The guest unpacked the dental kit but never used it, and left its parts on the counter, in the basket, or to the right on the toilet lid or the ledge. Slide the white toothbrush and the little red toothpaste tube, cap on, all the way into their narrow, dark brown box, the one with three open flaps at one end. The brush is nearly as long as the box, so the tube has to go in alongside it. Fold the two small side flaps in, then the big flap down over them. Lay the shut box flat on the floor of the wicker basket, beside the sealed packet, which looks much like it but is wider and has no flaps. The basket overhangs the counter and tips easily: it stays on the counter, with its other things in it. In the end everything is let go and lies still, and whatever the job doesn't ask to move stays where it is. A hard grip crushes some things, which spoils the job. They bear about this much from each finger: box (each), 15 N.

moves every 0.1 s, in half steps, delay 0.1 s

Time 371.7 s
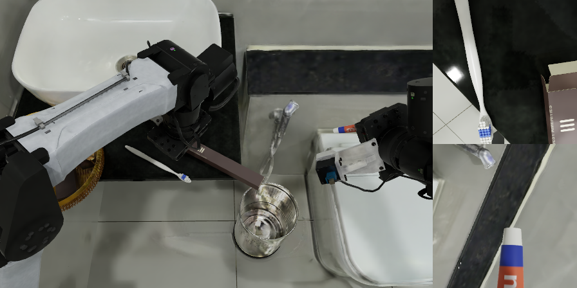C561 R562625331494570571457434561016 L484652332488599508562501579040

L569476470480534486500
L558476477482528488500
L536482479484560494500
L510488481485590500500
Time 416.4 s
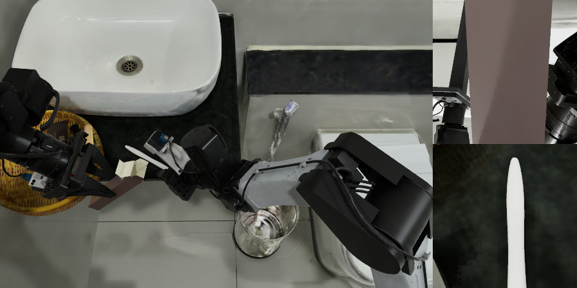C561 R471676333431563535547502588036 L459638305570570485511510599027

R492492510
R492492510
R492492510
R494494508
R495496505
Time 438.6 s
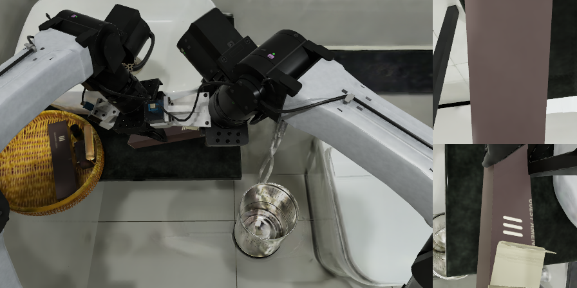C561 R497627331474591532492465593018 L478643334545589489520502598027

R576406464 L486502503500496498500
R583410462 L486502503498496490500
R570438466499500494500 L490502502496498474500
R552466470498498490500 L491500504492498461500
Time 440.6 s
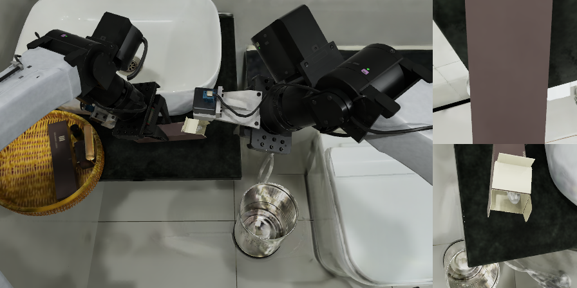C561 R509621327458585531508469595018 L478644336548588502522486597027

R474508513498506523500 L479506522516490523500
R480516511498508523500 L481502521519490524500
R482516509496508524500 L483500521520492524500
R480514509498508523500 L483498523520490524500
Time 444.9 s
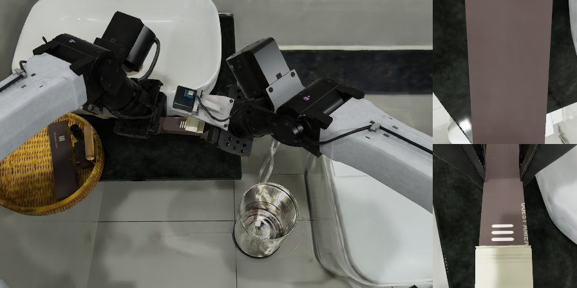C561 R496635335445577534520473594041 L475644340532593518519475595027

hold
R500500498500498500495
R500500498500498500495
R500500498500498500494
R500500500500498500494
R500500498500498500494
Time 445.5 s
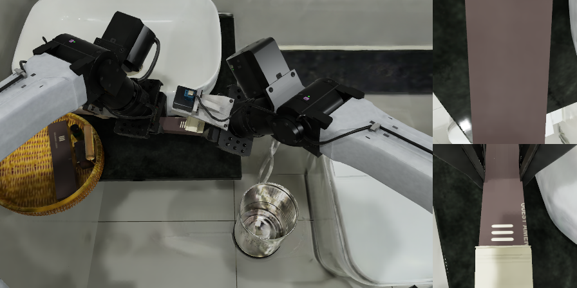C561 R496635335445577534520473594034 L475644340532593518519475595027

R500500498500498500494
R500500500500500500494
R500500500500500500494
R500500500500500500494
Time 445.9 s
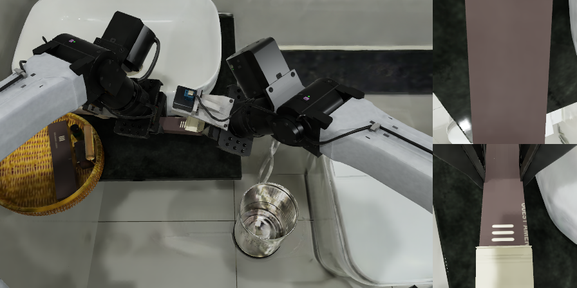C561 R496635335445577534520473594025 L475644340532593518519475595027

R500500500500500500494
R502502500500500500494
R500502498500500500494
hold
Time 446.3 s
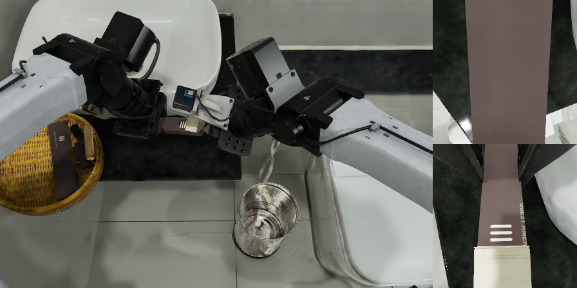C561 R496635335445577534520473594016 L475644339531593517519476595027

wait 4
R498504499
R494504500
R492506500
R490508502
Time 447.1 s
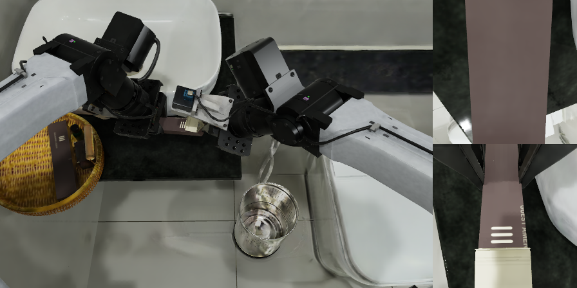C561 R495635335445576534519472594014 L475644340531593517519476595027

R492508502
R495506503
R499504502
R499504504
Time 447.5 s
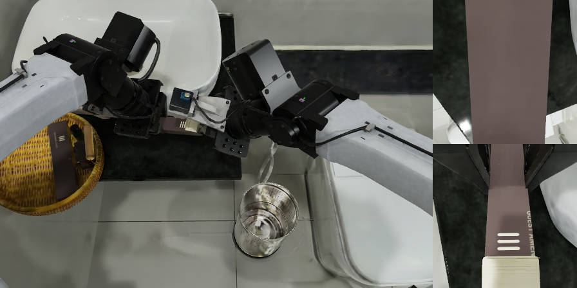C561 R494635335445577533519472594014 L475644340531593518519475595027

R499504504
R501502504
R514494498
R525484494
R545458480
R560430466
R554434468
R539450476
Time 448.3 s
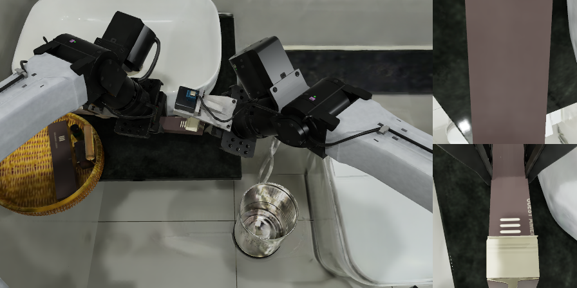C561 R498632333446577534520473594014 L475644340531593518519475595027

R521474484
R516490490
R515488492
R513486493
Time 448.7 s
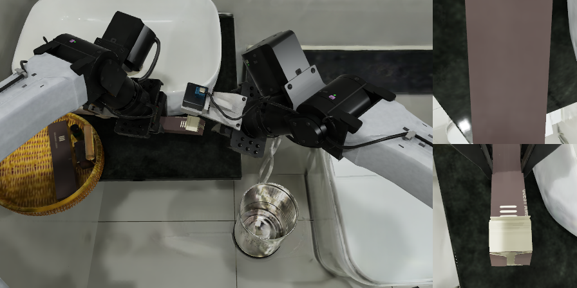C561 R500628331446577534520473594014 L475644340532593518519475595027

R509484496
R505482495
R501482498
R502490500
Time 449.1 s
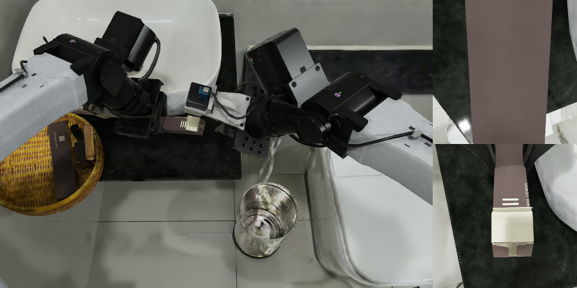C561 R501627331446577533519473594014 L475644340532593518519475595027

hold
hold
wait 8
R493506496508512506495
R487510489518524512495
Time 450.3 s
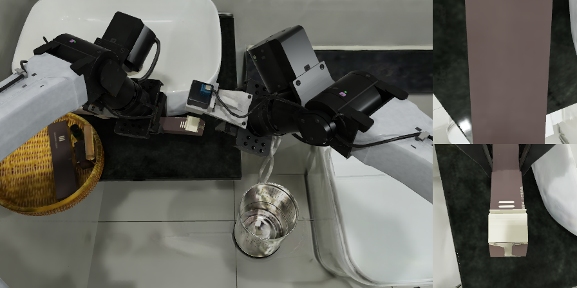C561 R502626331445576534519472594012 L475644340531593518519475595027

R482510486525534518494
R473494492533540525495
R473482509538546529500
R475478515539552531500
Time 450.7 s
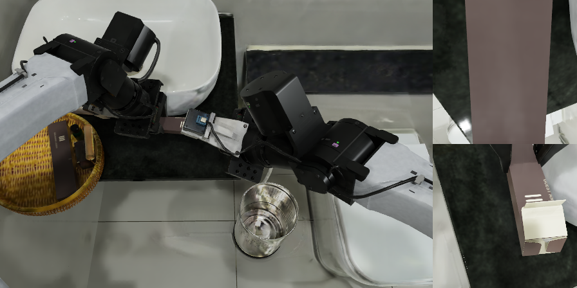C561 R499632324446569548532464588000 L475644340531593518519475595027

R477476514539554531500
R479474516539554533500
R484472517540556535500
R487472516540556537500
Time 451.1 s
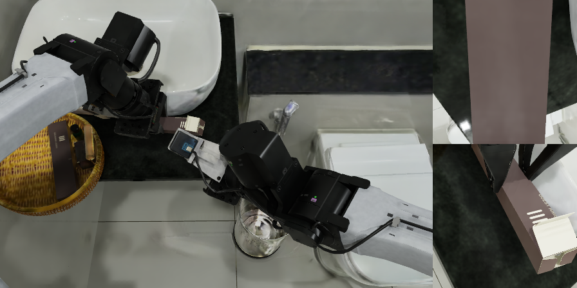C561 R495633322450557565548455576000 L475644340531593518519475595027

R484478518538556538500
R482490519535554539500
R478496528534552543500
R475496531531550548500
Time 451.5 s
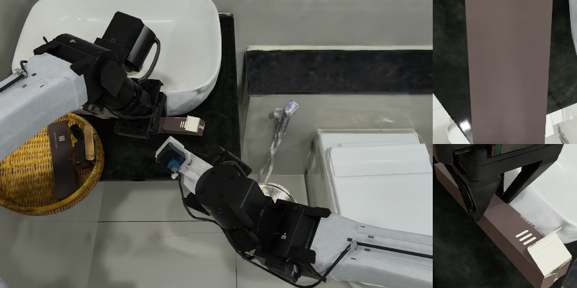C561 R491634322459539582567451556000 L475644340531593518519475595027

R472494534532548552500
R471490532530546554500
R474476536528540553500
R478464536525536551500
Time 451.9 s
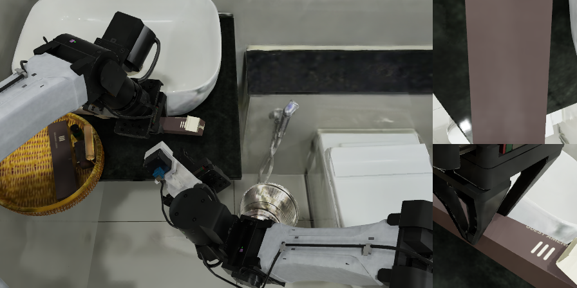C561 R485640327470522593581455537000 L475644340531593518519475595027

R492456535519526543500
R504462532512518530500
R512472530507512519500
R513482534505510511500
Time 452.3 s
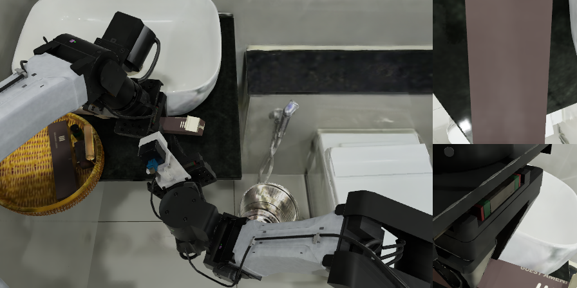C561 R482636331476510597590466526000 L475644340531593518519475595027

R508488525502508510500
R502492516502504508500
R500496506
R501498504
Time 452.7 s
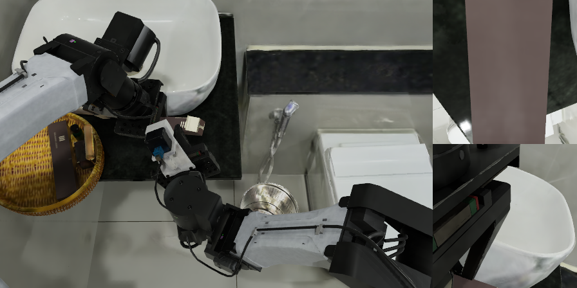C561 R484634335479509597592468523000 L475644340531593518519475595027

R503496503503502503500
R504494501
R504492501500504502500
R506490500
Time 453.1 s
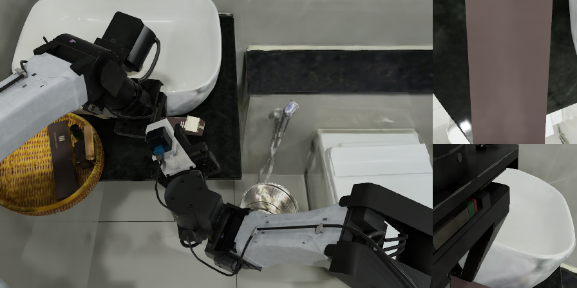C561 R484633335479508597592469523000 L475644340531593518519475595027

R506486499
R508482498500504500500
R508476498
R506474499499504502500
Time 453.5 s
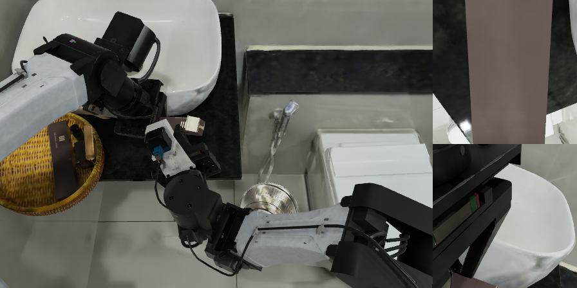C561 R485634335479510597592467523000 L475644340531593518519475595027

R506474499
R506474499497506503500
R512474499494508501500
R516474500492510500500
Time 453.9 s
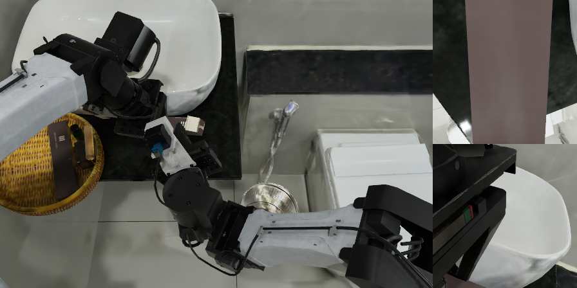C561 R485632335479512597591465523000 L475644340531593518519475595027

R525478502491512496500
R533482502492514494500
R537488501494512491500
R541490500496512493500
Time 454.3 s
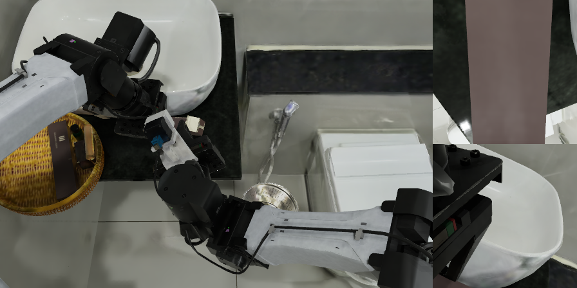C561 R487630334482516597590463523000 L475644340531593518519475595027

R541494498499510496500
R543500497499510496500
R541508498500508498500
R539508498500508498500
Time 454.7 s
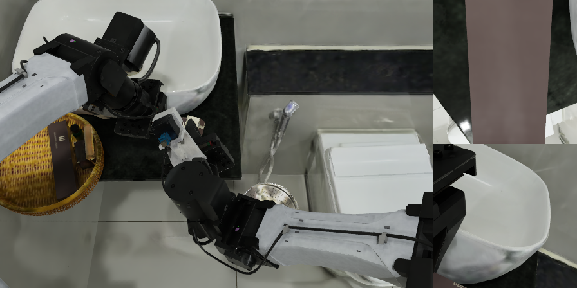C561 R491629334483518597589461523000 L475644340531593518519475595027

R537508499502508500500
R532506498502506501500
R525506502503506503500
R519506503503504505500
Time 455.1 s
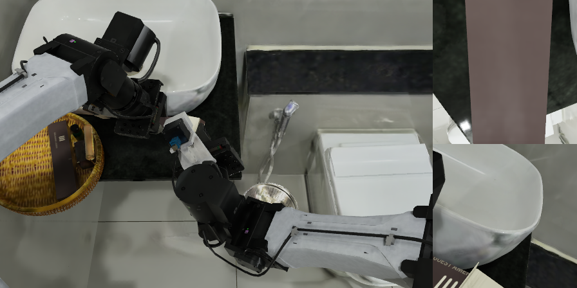C561 R496632334485520597588458522000 L475644340531593518519475595027

R510504506504504507500
R505508505503504505500
R501506506503504505500
R500514506
